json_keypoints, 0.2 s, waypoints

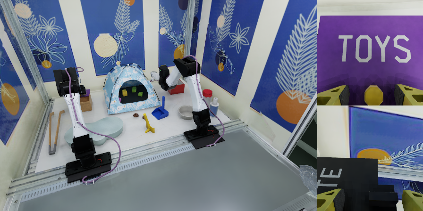R 553 -299 191, 89 -45 5, 3 16 99, 55. L 598 345 83, 64 -2 -77, -3 -100 0, 44. Camera -586 180 670, 78 -30 -55, -35 -94 0
{"right": {"points": [445.8, -245.4, 185.2, 552.1, -304.7, 154.0, 554.1, -292.9, 227.7]}, "left": {"points": [520.6, 347.8, 175.0, 596.4, 313.3, 82.9, 598.6, 377.5, 83.0]}}

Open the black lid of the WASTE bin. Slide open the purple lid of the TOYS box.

{"right": {"points": [410.4, -234.5, 184.4, 516.8, -294.3, 154.4, 518.0, -282.6, 228.0]}, "left": {"points": [481.8, 337.4, 209.0, 556.4, 302.7, 115.9, 558.7, 367.3, 116.1]}}
